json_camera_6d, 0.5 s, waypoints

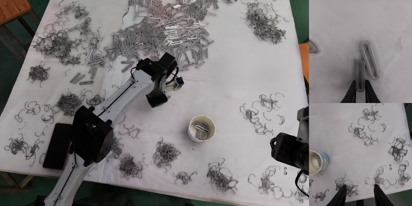R 349 115 540, 12 -3 99, 94 32 -10, 45. L 4 -12 805, 5 32 95, 40 86 -31, 16. Camera 761, 1 -35 -93
{"right": {"position": [0.349, 0.115, 0.540], "rotation": [0.311, -0.948, -0.064, 0.943, 0.316, -0.105], "gripper": 0.045}, "left": {"position": [0.004, -0.012, 0.805], "rotation": [0.915, -0.394, 0.085, 0.400, 0.861, -0.312], "gripper": 0.016}}

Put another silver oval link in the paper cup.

{"right": {"position": [0.349, 0.115, 0.539], "rotation": [0.315, -0.948, -0.054, 0.942, 0.319, -0.104], "gripper": 0.045}, "left": {"position": [0.004, -0.012, 0.805], "rotation": [0.914, -0.396, 0.086, 0.403, 0.863, -0.304], "gripper": 0.005}}
